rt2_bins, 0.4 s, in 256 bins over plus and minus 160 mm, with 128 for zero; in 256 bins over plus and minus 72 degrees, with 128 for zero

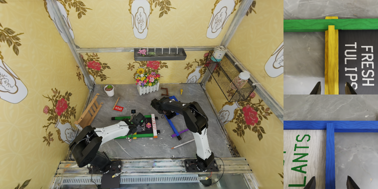R 360 -187 69, 29 -65 -70, -93 -35 -5, 42. L 254 125 70, 51 2 -86, 3 -100 -1, 35. Camera -140 64 889, 65 0 -76, -1 -100 -1

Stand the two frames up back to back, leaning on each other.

0 132 120 120 129 128 128 139 134 129 119 128 128 128 160
